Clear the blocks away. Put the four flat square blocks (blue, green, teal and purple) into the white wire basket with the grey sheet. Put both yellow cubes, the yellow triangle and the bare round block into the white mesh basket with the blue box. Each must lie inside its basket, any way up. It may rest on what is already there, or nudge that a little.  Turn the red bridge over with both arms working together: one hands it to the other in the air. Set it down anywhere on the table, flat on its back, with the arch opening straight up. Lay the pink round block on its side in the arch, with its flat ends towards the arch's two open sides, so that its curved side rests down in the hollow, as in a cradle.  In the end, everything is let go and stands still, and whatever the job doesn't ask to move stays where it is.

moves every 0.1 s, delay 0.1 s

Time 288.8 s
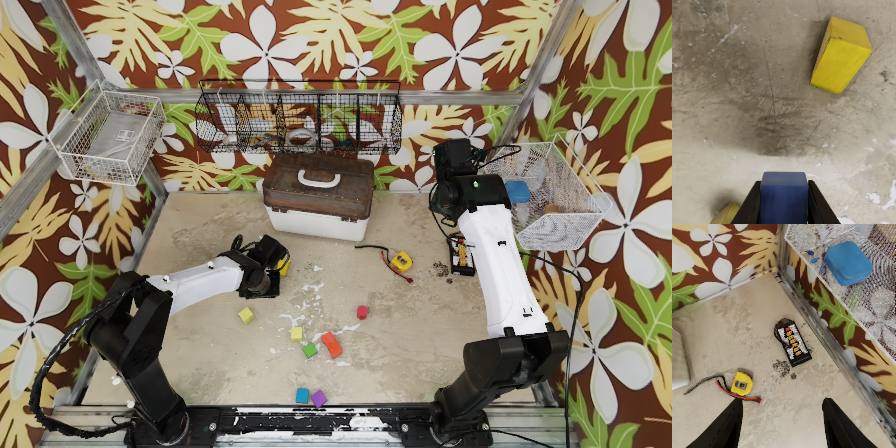C552 R571644374541573554584492446058 L451714362498595531600501503027

R460516494500490501500 L480453504506497501490
R469512496501493501500 L482462504506498501490
R470511496501493501500 L480462506508497502490
R468512496501493501500 L478462506509497502490
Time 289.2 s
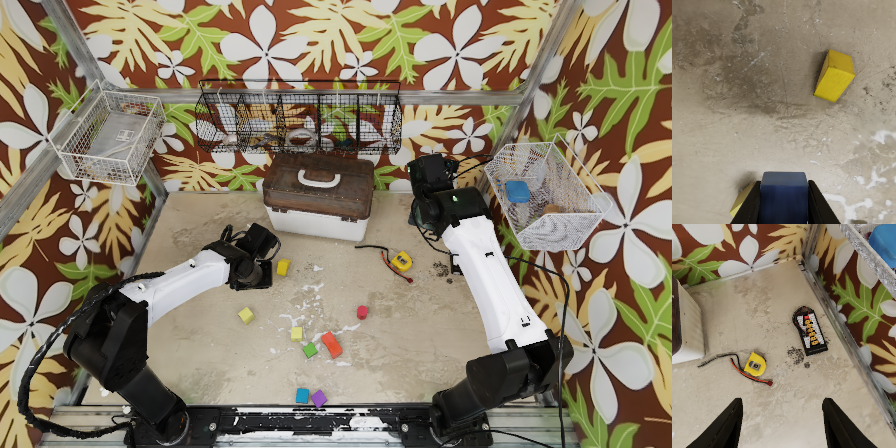C552 R559649372534575557590491457058 L448704364498594534600501505027

R461515493500491501500 L474457508510496502490
R470512496500493501500 L478461509510497501490
R471512496500493501500 L478461509511497501490
R469513495500493501500 L477461508511497502490
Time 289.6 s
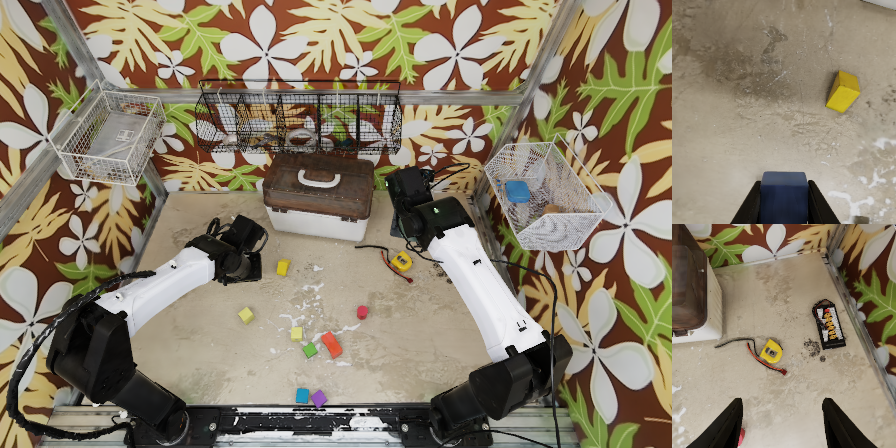C552 R548653369528576559594491467058 L442696365496592539600501509027

R460516492499490501500 L473457509512496502490
R469513494499493501500 L478461509512497501490
R470513494499493501500 L478460509512497501490
R468514494499492501500 L477460508512497501490
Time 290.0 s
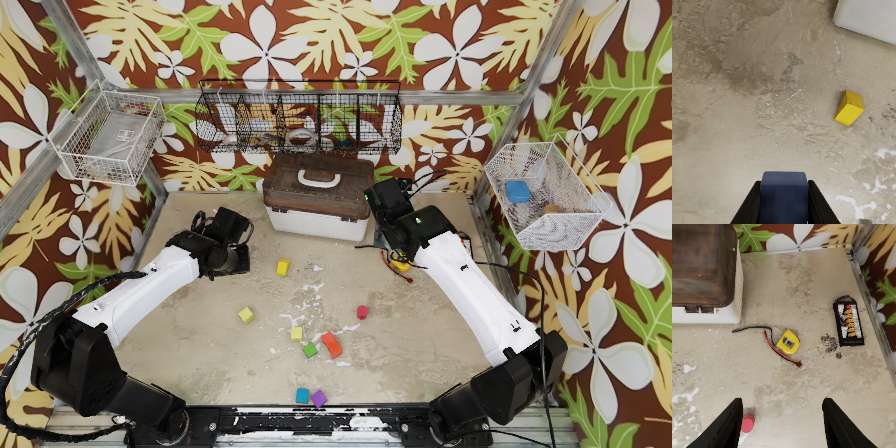C552 R538657367521577560597491478058 L435688367494589545599501512027

R460518491498490501500 L474455510513496502490
R468515494498492501500 L478460509512497501490
R467516495498492502500 L478459508513497502490
R464520494497492502500 L477459508513497502490
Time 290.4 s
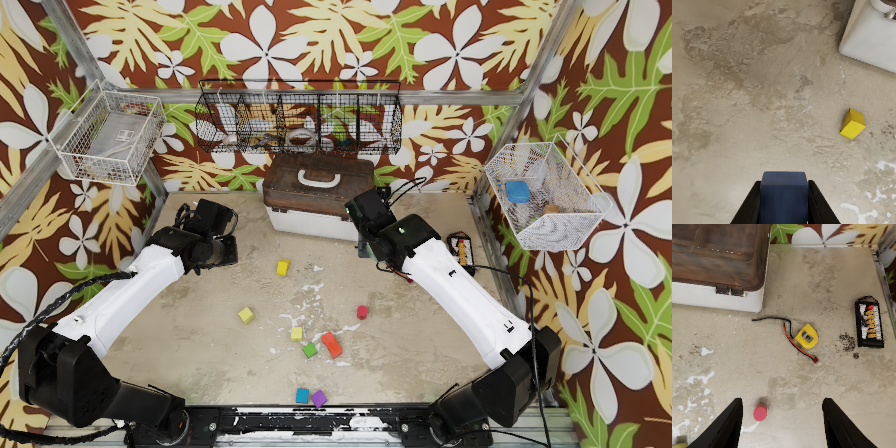C552 R528660364514578561599491488058 L429679370492586551599500515027

R457525492496489501500 L473455509513496502490
R465523494496491501500 L479458508512496501490
R465525495496491500500 L479457508513497501490
R462525494496491500500 L478457506513497502490
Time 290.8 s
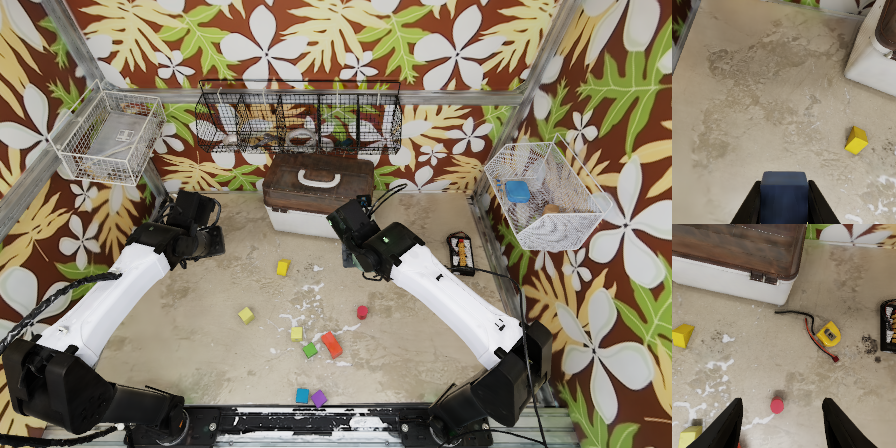C552 R517663361507578562600492499058 L423671373490582557598499519027

R454528492495488500500 L473454507514496502490
R463525494495491499500 L479458506513497501490
R465526494495491499500 L480457506513497501490
R463525493496490499500 L479455507514497501490
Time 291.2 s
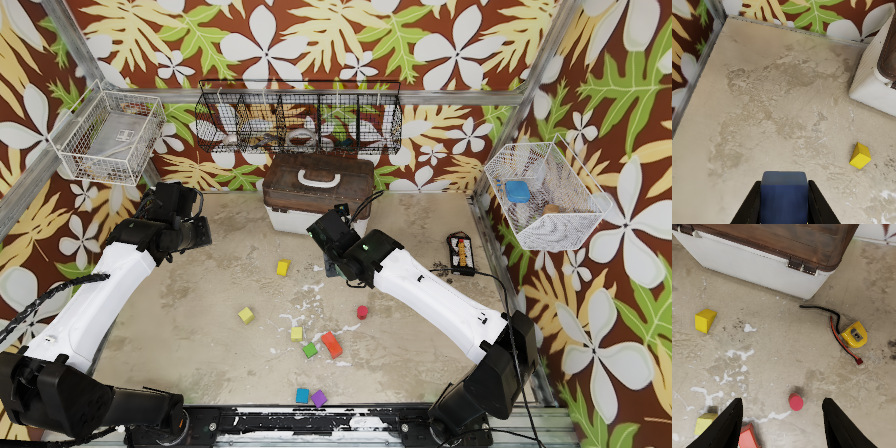C552 R506668359500580560599493510058 L416663375487577562597499522027

R455526490496487500500 L475451508515497501490
R463524492496489499500 L481457506513498501490
R463524492496489499500 L483456505514498500490
R462524492496489499500 L483454506514499500490
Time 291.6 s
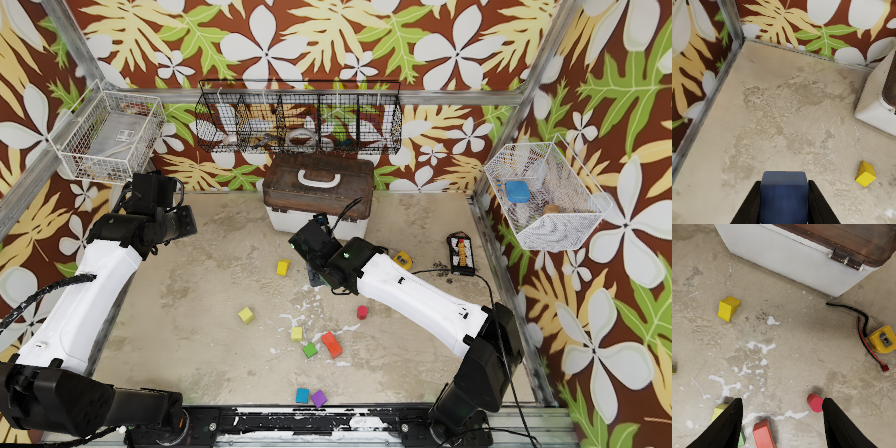C552 R496673356493581558598493521058 L409655377483573567596499527027

R455526490495487499500 L478450506515498500490
R462521492496489500500 L483455505514499501490
R461518493497489501500 L484457505514499501490
R459517492497489501500 L483457506514499501490
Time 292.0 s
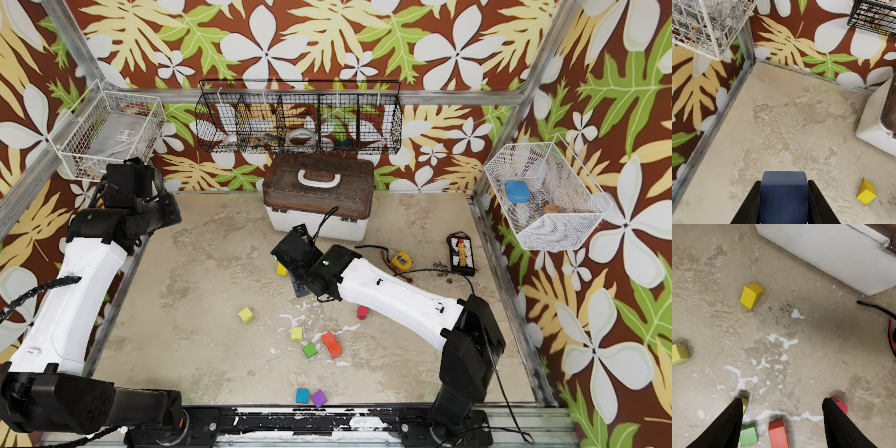C552 R486679353488584553595493531058 L402647379480567571595497530027

R451520491497487501500 L478449508516498501490
R460519492497489500500 L483455508514499501490
R461520491497489500500 L484458510514499501490
R460519491497489500500 L483461513513499501490
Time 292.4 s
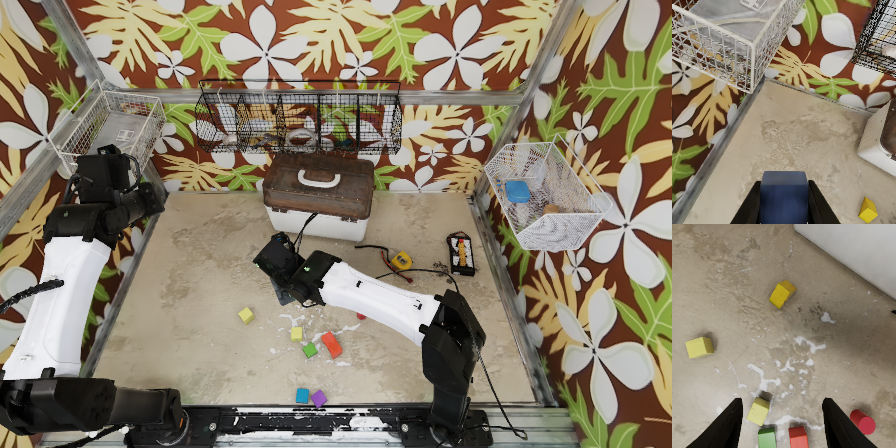C552 R475683351482585550591495542058 L396637380476561576594494533027

R452520489497487501500 L478458515514498501490
R461519490497489500500 L483461513514499501490
R462522489497489500500 L484460514515499502490
R461523490497489500500 L482458517516499502490
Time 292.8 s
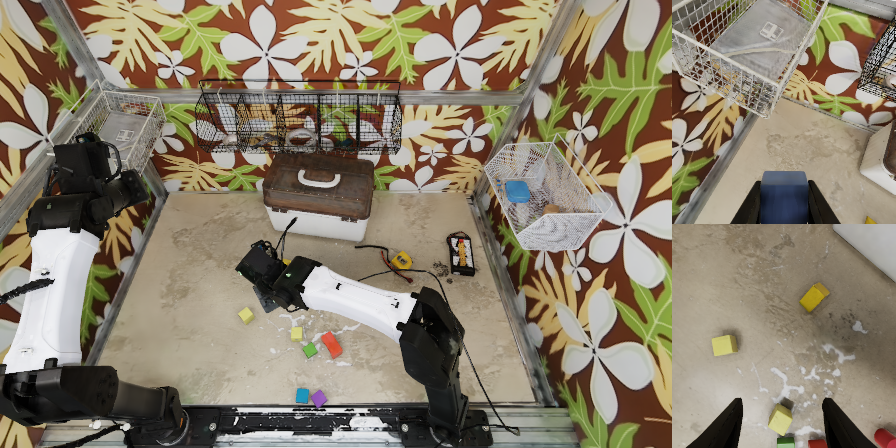C552 R464687348477586546586496551058 L389630383473556578593492537027

R454526488496488501500 L477452521518498502490
R462523489497489500500 L482457517517499502490
R467530489497490500500 L483458519518499503490
R471534491497491500500 L482459521518499503490
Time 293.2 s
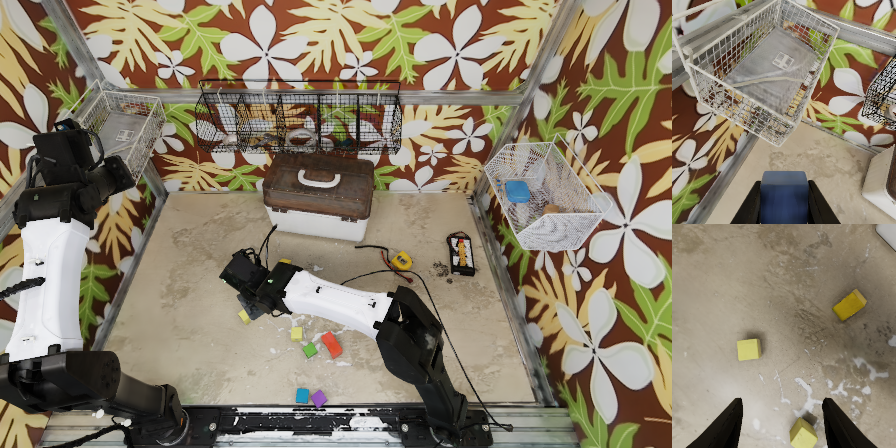C552 R453692346472587542581497559058 L382624388470550581591489540027

R470537492497492500500 L479457524519498503490
R472536492498493500500 L481459521518498503490
R478532493498494500500 L486461518518498503490
R483526495499496501500 L490462515517499503490
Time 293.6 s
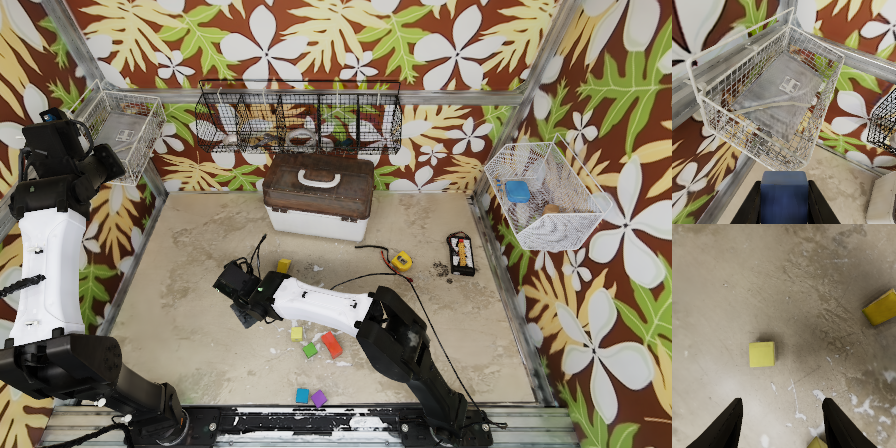C552 R448701344471588538577498564058 L376620394467544584590487542027

R488525497499497501500 L491464514516499503490
R491527496 L491465512516499502490
R494530494498498499500 L492468510515499502490
R495531494498498498500 L493468509514499502490
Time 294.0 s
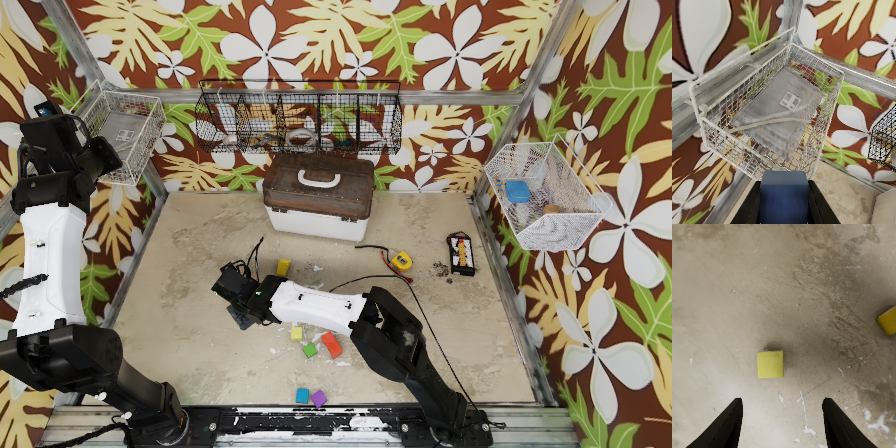C552 R445704345467586539576500565058 L373618398465539585589486543027

R496529494498498498500 L494468508514499502490
R495528494498498498500 L494468508514499502490
R496528493498497497500 L493469507513499502490
R496526493497497497500 L494470505512499502490
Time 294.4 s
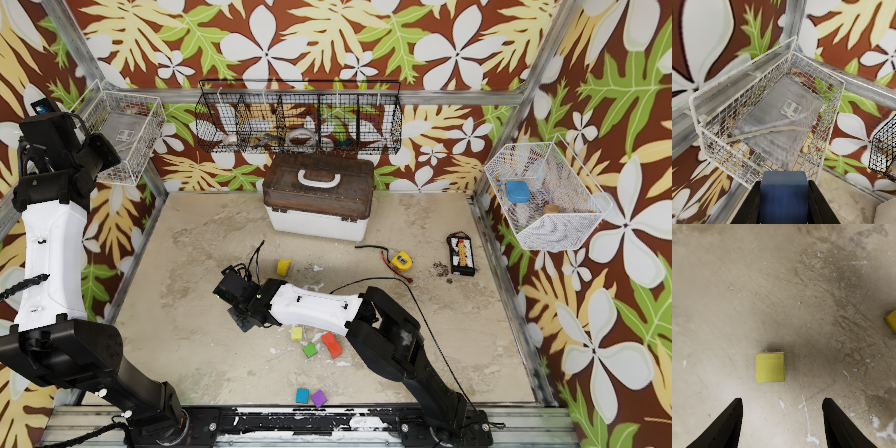C552 R444707345467586539576500565058 L372617400464536586589484543027

R497524493497498497500 L496471504512500502490
R498522493497498497500 L498472502511500502490
R498520493498498498500 L499472501511500502490
R498520493498498498500 L499473501511500502490
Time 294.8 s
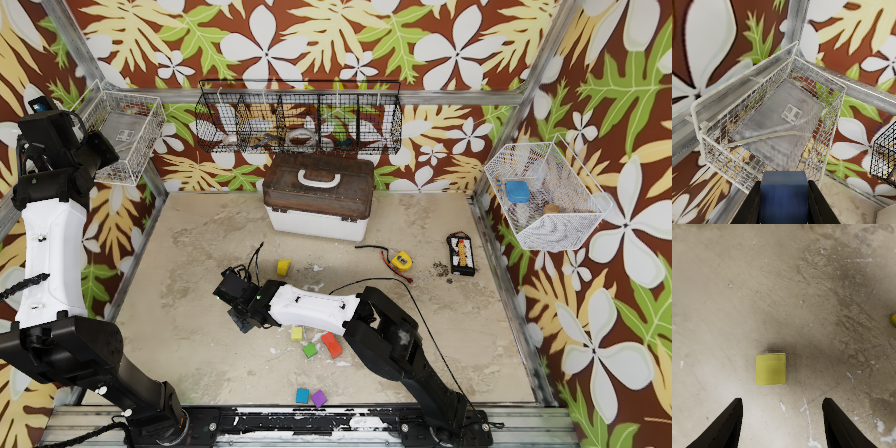C552 R444708345467586538575500566058 L371616401464535586589484544027

R498519493498498497500 L499473501511500502490
R498516494498498497500 L499475501510500502490
R499511496 L500480500508500502490
R499503499 L501485499505501501490
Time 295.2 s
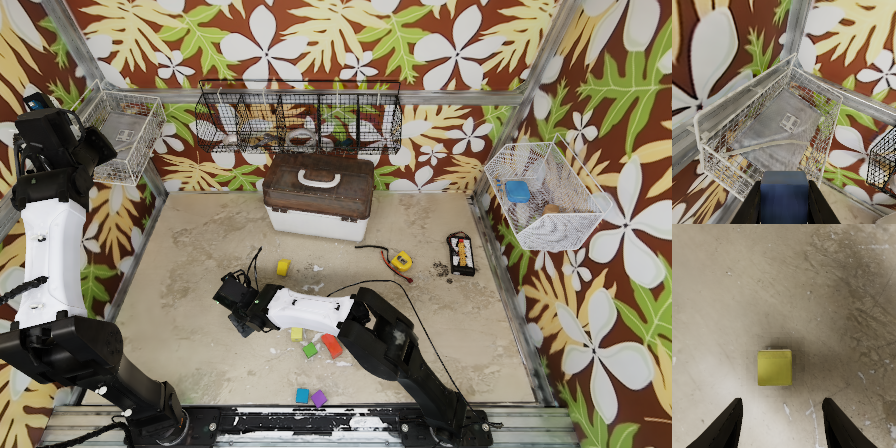C552 R444713343468588536574499567058 L370613402463530588589482543028

R500498501 L501490498503501501490
R500497501 L501494497
R500497501 L502498498
R500497501 L502500498
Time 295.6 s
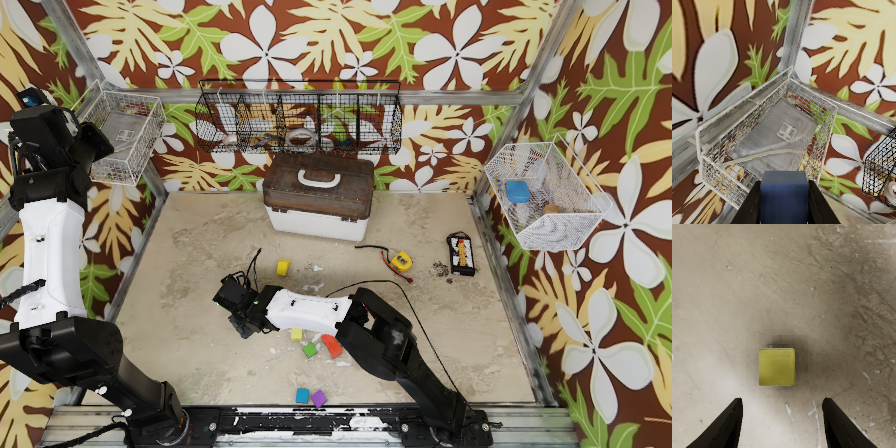C552 R444714343469588536574499567058 L370610402463526589589481542028

R500497501 L502500497
R500497501 L501500497
R500497501 L501500498
R500498501 L501501498
R500498501 L500503499
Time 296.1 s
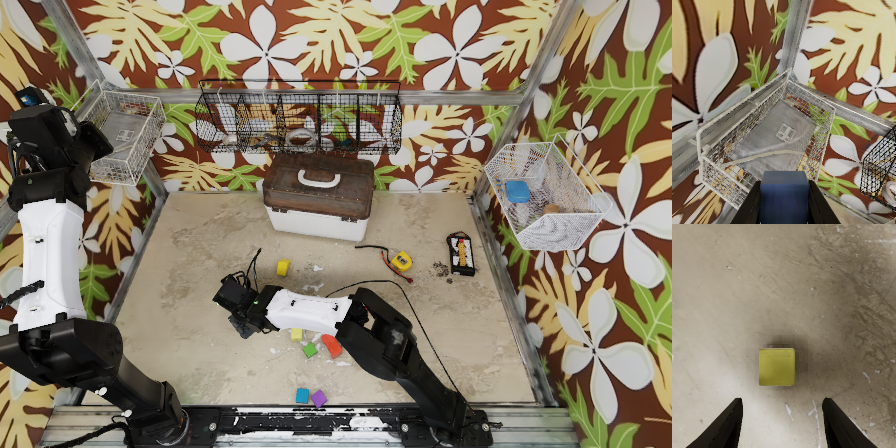C552 R444714343469588536574499567058 L370609402464525590589481541028

R500498501 L500504500
R500498501 L500504500
R500498501 L500504500
R500498501 L500504500
R500498501 L500504500
R500498501 L500504500
R500498501 L500504500
R500498501 L500503500
R500498501 L500502500
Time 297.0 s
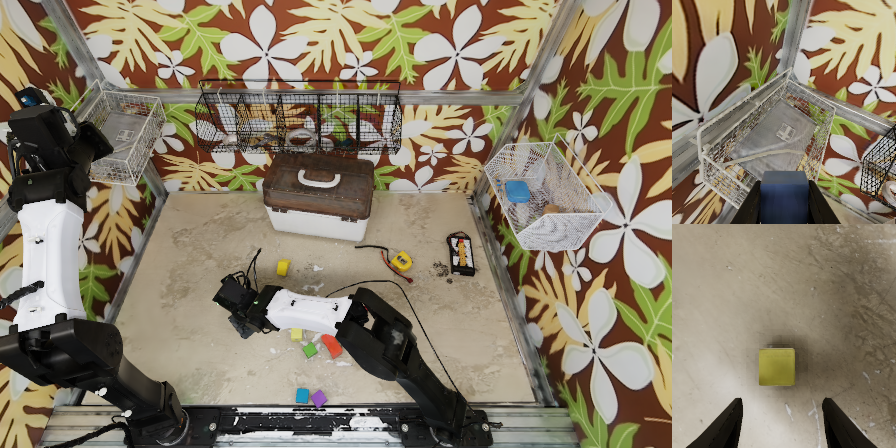C552 R444714343468588536574499567058 L370609402464526590589481542028

R500498500
R500498500
hold
R497499502 L495500511503498499490
R495500503 L490500522506496497490
R493503504 L485499535510494495490
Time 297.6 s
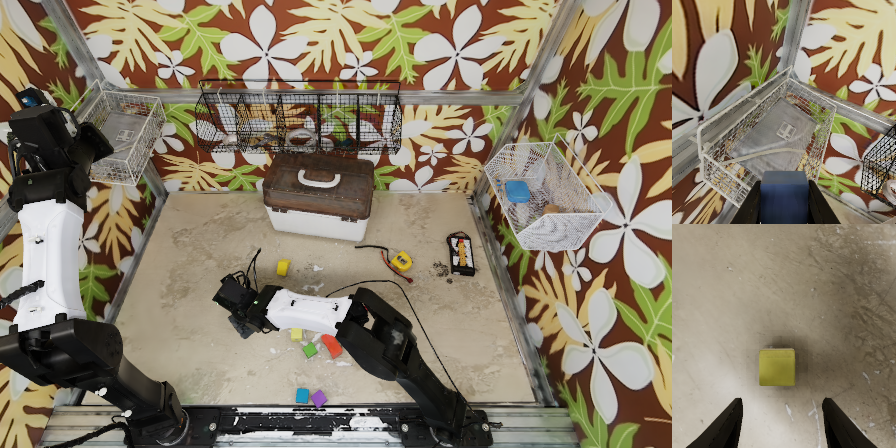C552 R443713343468588536574499567058 L370609402464526590589481542028

R494509504 L480499547512492494490
R498515503 L481498542511493495490
R500521502498499497500 L480495540513492494490
R500523501498499496500 L480490539515491494490
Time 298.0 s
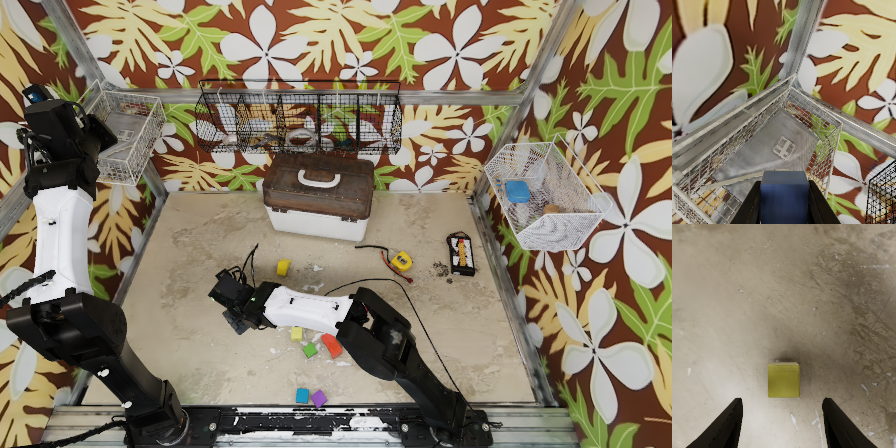C552 R440710344465586538574501567058 L366612413461523589586474545028

R498522501498499497500 L480485542518490494490
R496522502498499497500 L479492545517490494490
R497521502 L479500547515490493490
R498520502 L483503539512492493490
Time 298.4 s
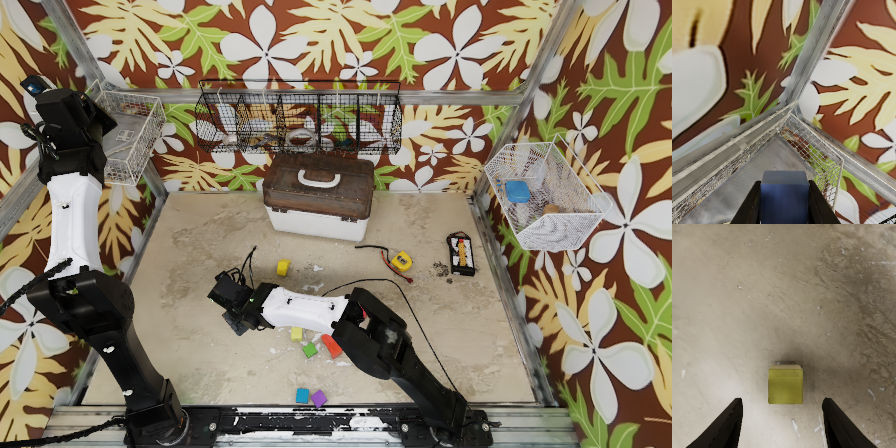C552 R439713345466586537573500568058 L360609425454513588580463547028

R499520502 L487518529505493492490
R498521503 L491536520497495490490
R498519503 L495533513495496491490
R499519503 L496539513493497491490
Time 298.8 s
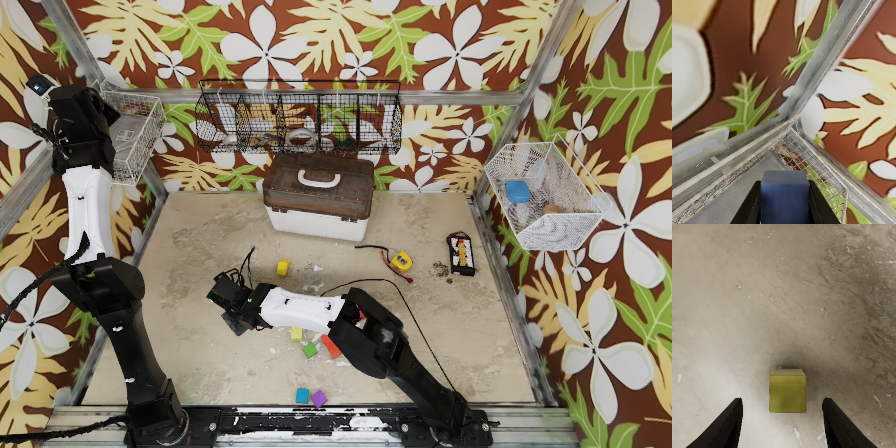C552 R438714345466587536573500568058 L357613433451512586575456549028

R499518503 L497542512492497491490
R498518503 L498543511491497492490
R498518503 L498542511492497493490
R498518503 L498537510493498494490
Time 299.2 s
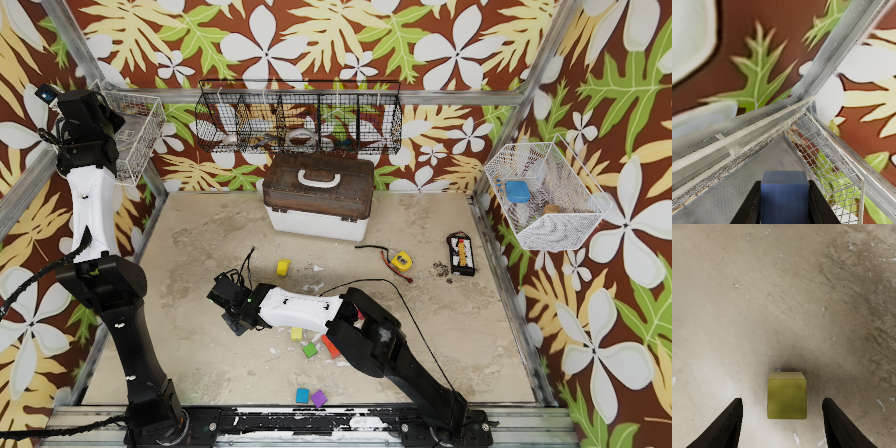C552 R438716345467587536573500568058 L356621435451521584571454553028

R499517503 L498533509494498494490
R499516503 L498533509494498495490
R499515503 L498532510494498495490
R499516502 L498529509495498496490
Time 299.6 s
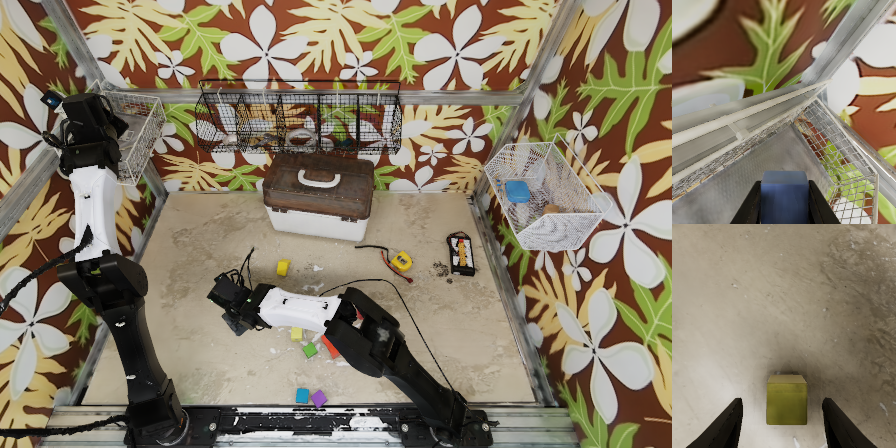C552 R438717346467587536573500568058 L356626435451526583569454556028

R498516502 L498528509495498496490
R499517502 L499527508496498496490
R499517502 L499527508496498496490
R500516502 L499525508496498497490
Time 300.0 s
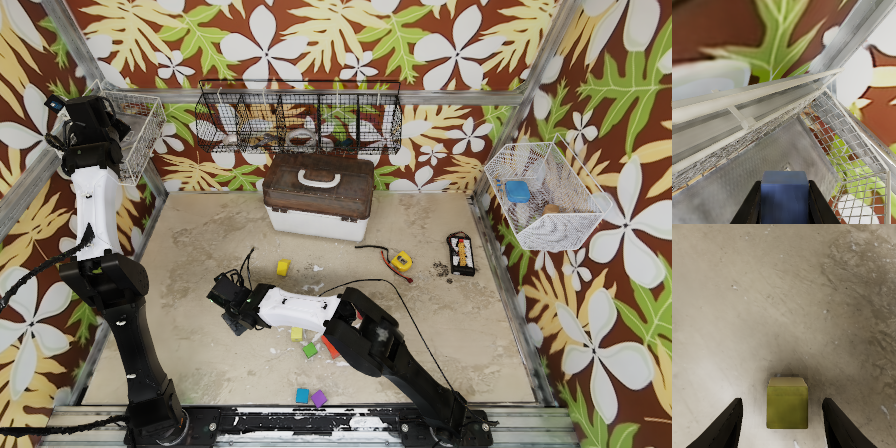C552 R438717346467587536573500568058 L356629435451530582568454557028

R500515501 L499521508497498498490
R500515502 L499520508497498498490
R500515501 L499519508497499498490
R500513501 L499518508498499498490
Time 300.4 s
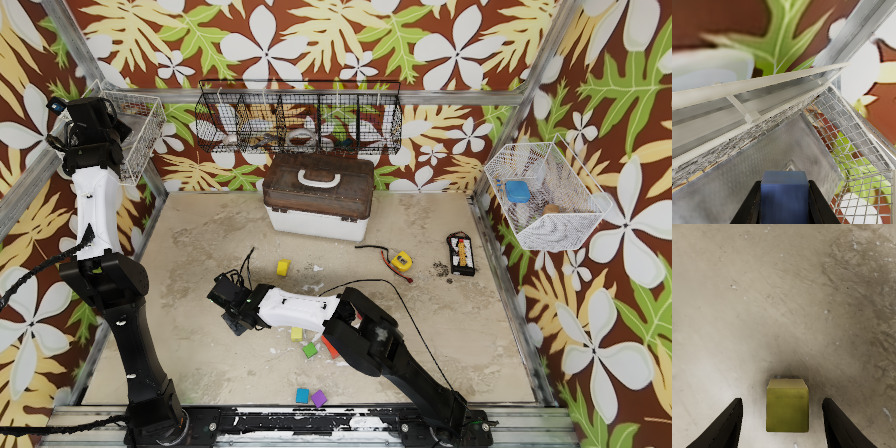C552 R437718346467587536573500568058 L356631435451532581567454558028

R500508500 L499516508
R499502500 L499513506
L500509505
L499505503
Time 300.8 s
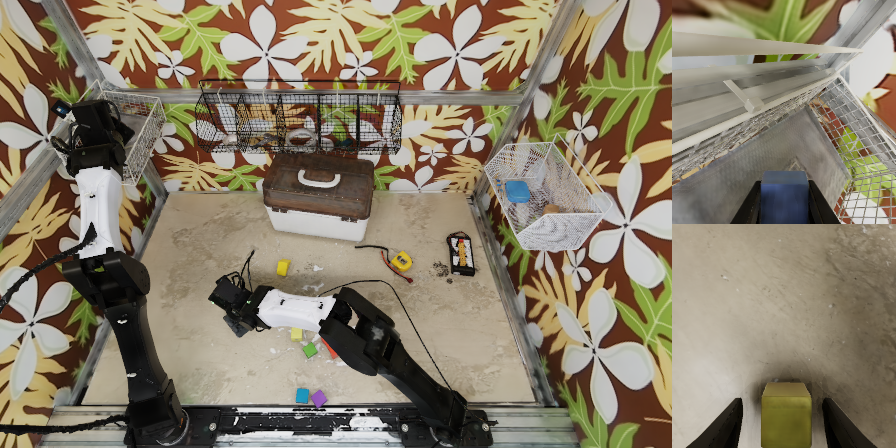C552 R438721346468588535573499568058 L356634437452534581566454559028

L498502502
hold
L499498500
L499497500
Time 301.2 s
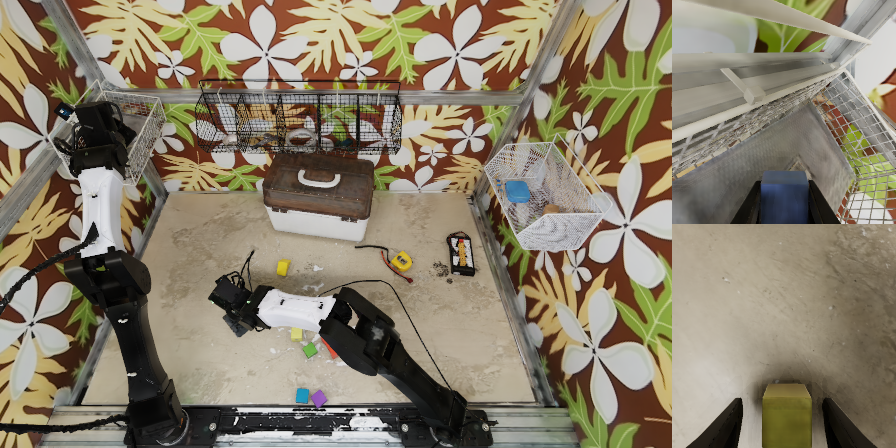C552 R438721347467588535573500568058 L356636437451535580566454560028

L499498500
hold
hold
R500500500500500500460 L500499499500500501517
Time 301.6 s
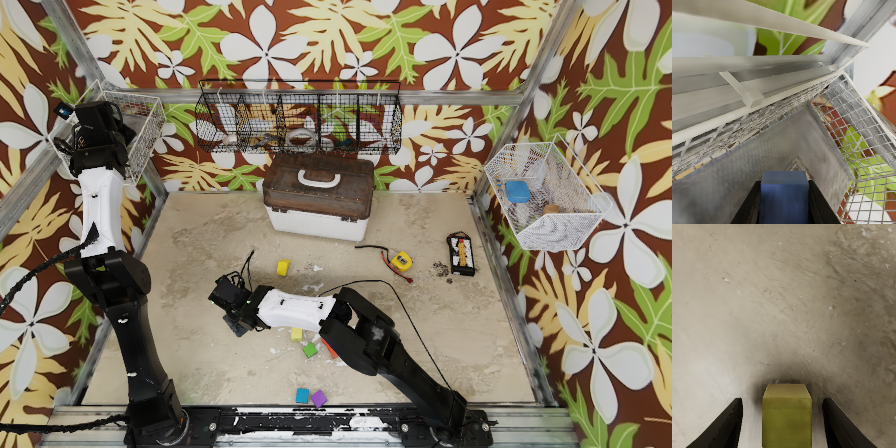C552 R437721347467588535573500568058 L356635437451534580566454559028

R500500500500500500460 L500499499500500501517
R500500500500500500462 L500499499499500500515
R501500500500500500472 L501502498
R501500500500500500472 L501502497
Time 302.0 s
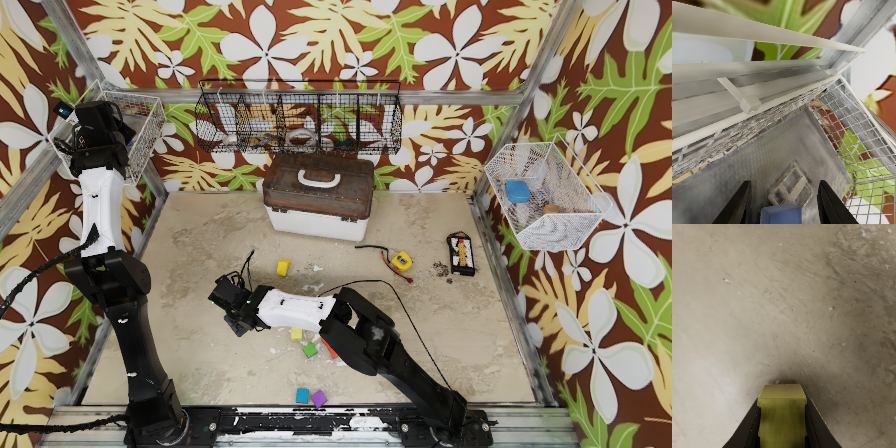C552 R437721347467588535573500568029 L356634438451532581566453559043

R501500500500500500472 L501503498
L500502499
hold
hold
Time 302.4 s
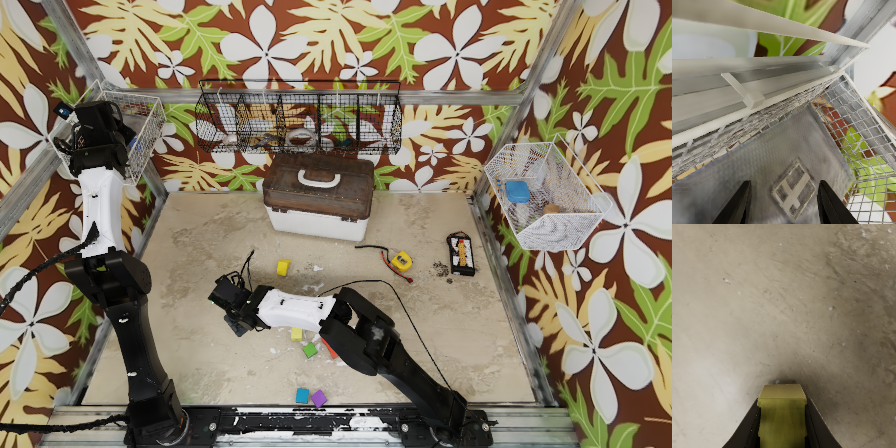C552 R437721347467588535573500568029 L356635437451534580566454560043

L501498501
L501497501
L500497501
hold
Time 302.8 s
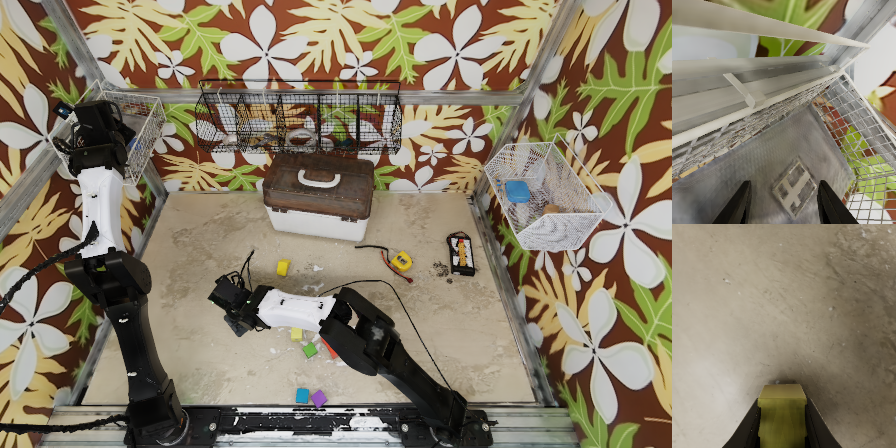C552 R437721347467588535573500568029 L356635437451534580565454560043

hold
L501502501
L501502501
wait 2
R501490499500502500490 L500486499504500503500
R502480499501504500490 L500470498508501506500
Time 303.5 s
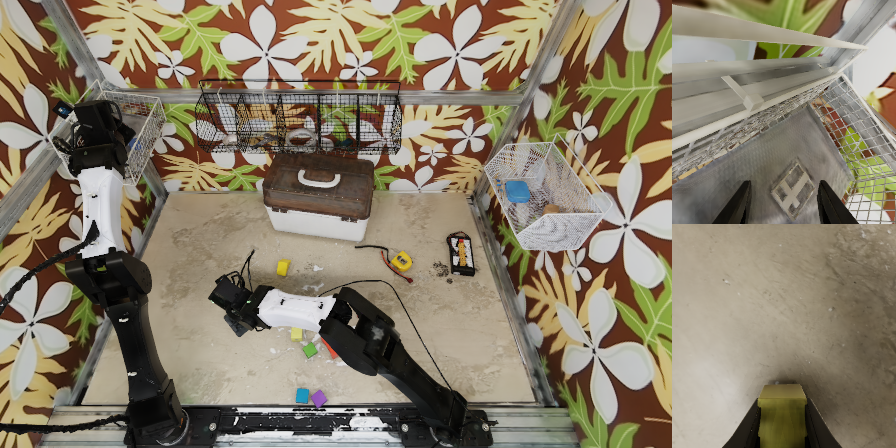C552 R437721347467588535573500568029 L356635437451534580566454560043

R505464500502508500490 L501452495512501510500
R508448501502511500490 L503434491516501512500
R519434508504515501490 L505422485518501513500
R515441507505512503490 L505428483516500511500
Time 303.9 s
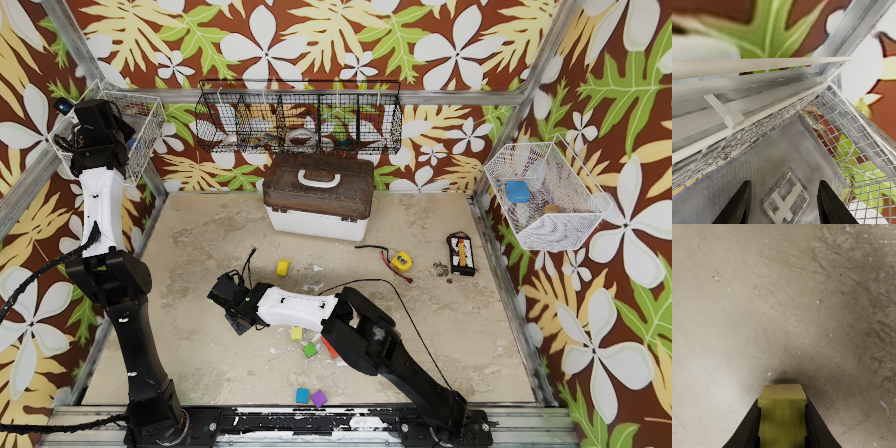C552 R440717347471589536577499564029 L355632439450527582570456557043

R525441508505513502490 L506418478518500511500
R519461506504510501490 L505427478517500509500
R529470507503511499490 L509426473515501510500
R536474509503512499490 L514432469511501510500
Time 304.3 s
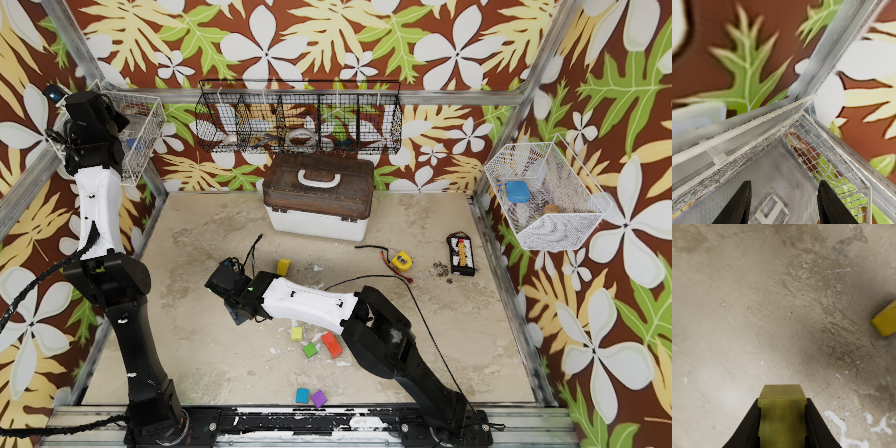C552 R444703348472586542582499558029 L356620438450516585574457552043

R542473511503513499490 L516435469509502511500
R543467514505514500490 L526447472505505509500
R542465515506514501490 L536462477500508508500
R540468512505513501490 L541474481497510506500
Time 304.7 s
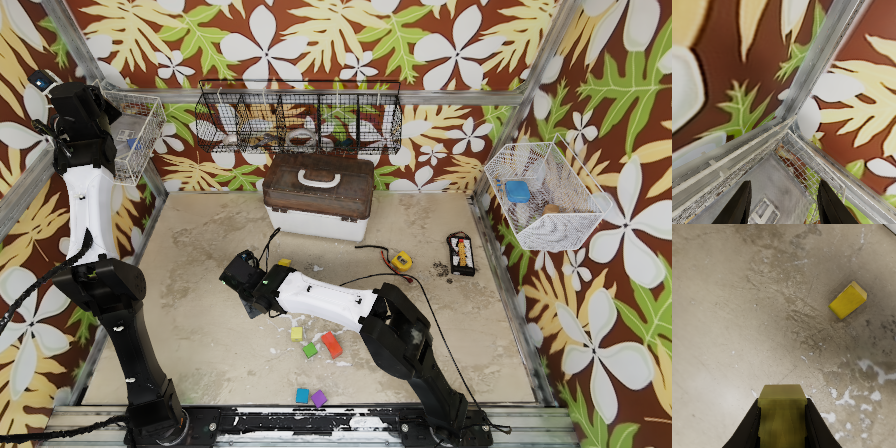C552 R455698350478587545587497549029 L359609432451509587578461548043

R541470512505513500490 L546483482494512506500
R543471512505514500490 L548489481492514506500
R542473511505513500490 L545490479491514506500
R543472511504514500490 L543489475492515506500
